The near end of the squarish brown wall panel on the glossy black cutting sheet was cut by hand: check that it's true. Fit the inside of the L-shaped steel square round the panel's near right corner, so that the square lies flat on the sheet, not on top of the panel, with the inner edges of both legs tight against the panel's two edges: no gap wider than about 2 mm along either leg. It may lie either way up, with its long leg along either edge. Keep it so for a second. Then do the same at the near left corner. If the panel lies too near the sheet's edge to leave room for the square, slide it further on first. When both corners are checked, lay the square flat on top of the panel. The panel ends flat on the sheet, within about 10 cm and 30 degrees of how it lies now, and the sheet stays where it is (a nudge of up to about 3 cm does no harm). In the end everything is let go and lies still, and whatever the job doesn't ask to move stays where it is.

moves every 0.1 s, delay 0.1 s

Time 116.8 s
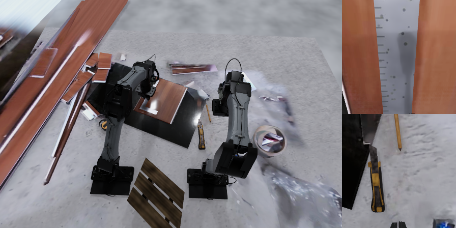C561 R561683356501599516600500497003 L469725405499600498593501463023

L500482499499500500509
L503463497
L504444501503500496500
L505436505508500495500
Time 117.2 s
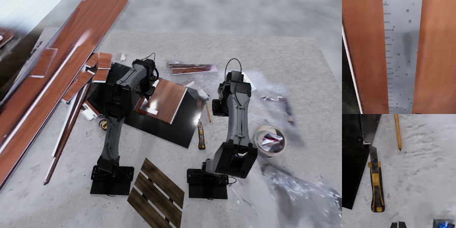C561 R561683356501599516600500497003 L468718403496600494593502463033

L503431497512500493500
L501421494518500492500
L498415486521500491500
L495421478520500491500
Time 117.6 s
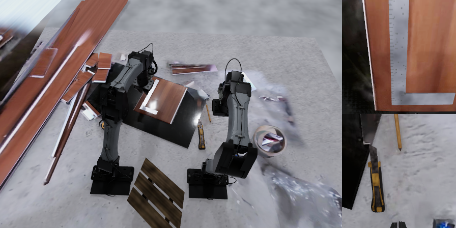C561 R561683356501599516600500497003 L467699401501600506593502463033

L493432472517501491500
L492440469515501492500
L492451472513501493500
L493459476512501494500
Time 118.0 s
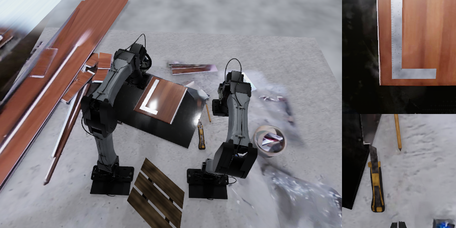C561 R561683356501599516600500497003 L465679392507597523593502464033

L496475485508501495500
L498486492504501497500
L500494496502501497500
L500495497
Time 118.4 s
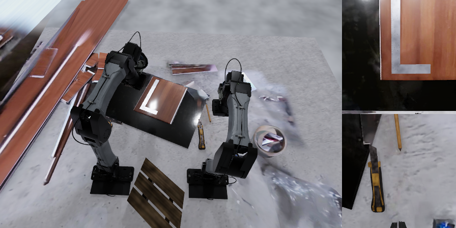C561 R561683356501599516600500497003 L464674390510595528593501463033

L500495497
L499493497
L499493497
L499493497
L499493498
L499493498
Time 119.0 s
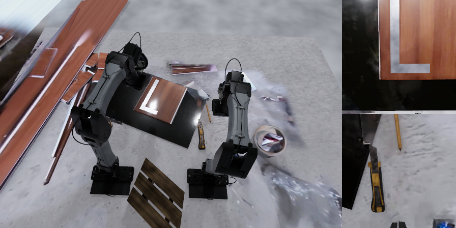C561 R561683356501599516600500497003 L465675389510596528593501463033

L499492498
L498493498
L498493498
L498493498
L498492498
L498492498
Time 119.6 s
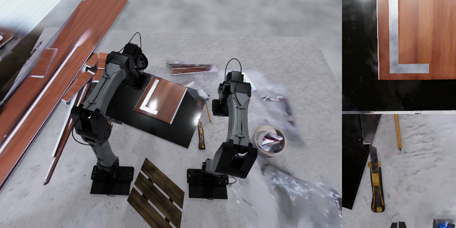C561 R561683356501599516600500497003 L465675389511595528593500463033

L498493498
L498495499
L498496499
L498496499
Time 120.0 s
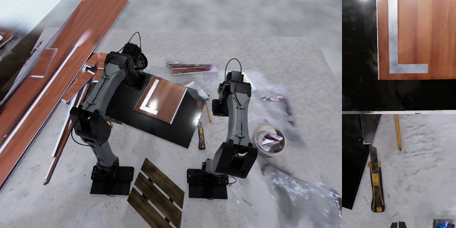C561 R561683356501599516600500497003 L465674389512595529593500463033

L498496499
L498495499
L498495499
L498496500
L498497500
L498497500
L498497500
L498497500
L498497500
L498497500
L498497500
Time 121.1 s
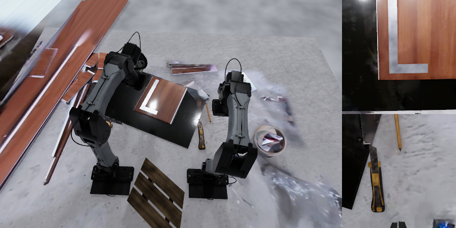C561 R561683356501599516600500497003 L465674389512595529593500463033

L499498500
hold
hold
hold
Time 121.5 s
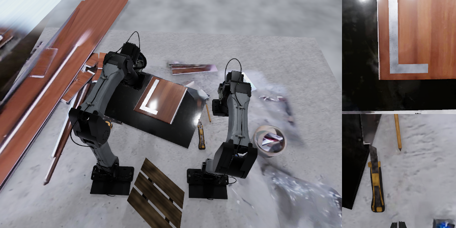C561 R561683356501599516600500497003 L464673389512595529593500463033

hold
hold
hold
hold
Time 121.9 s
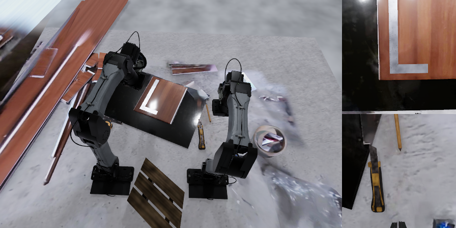C561 R561683356501599516600500497003 L464673389512595529593500463033

done
